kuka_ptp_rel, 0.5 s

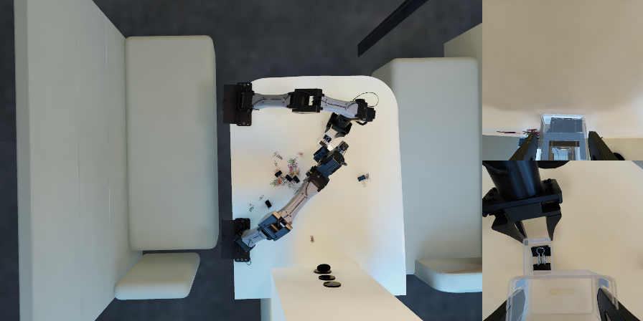R joints 47 120 103 -36 -1 -2, 375 90 138, 40 44 -80, 75 -66 1, 68. L joints -6 139 114 -81 31 -62, 395 182 29, -28 -48 -83, 87 -49 -1, 47. Camera -43 46 2005, 2 0 -100, 100 1 2

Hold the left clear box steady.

R: PTP_REL {A1 -0.13, A2 0.98, A3 -1.82, A4 1.11, A5 -0.92, A6 -1.35}
R: GRIP(63.2)
L: GRIP(44.2)
